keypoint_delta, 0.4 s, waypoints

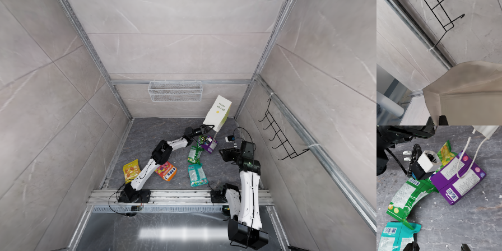R 225 668 342, -34 67 66, 94 23 25, 37. L 185 659 541, 92 -38 12, 25 77 59, 3. Camera 906, 0 77 64, 100 0 0

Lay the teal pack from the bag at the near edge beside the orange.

R502491514538504526552481518 L516528502501509501505515509
